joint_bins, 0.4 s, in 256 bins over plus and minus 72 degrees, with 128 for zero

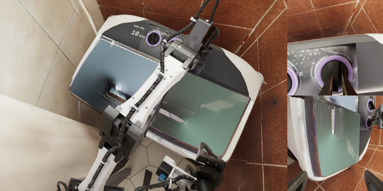R joints 66 53 43 -53 40 -22, 183 -88 570, 73 5 -68, 67 -24 70, 93. L joints -29 145 140 -47 0 -7, 554 -81 520, 54 -30 -79, -40 -91 7, 16. Camera 186 25 1102, 29 11 -95, 15 -99 -7

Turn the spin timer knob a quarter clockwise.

128 128 128 128 128 128 253 128 128 128 128 127 129 18
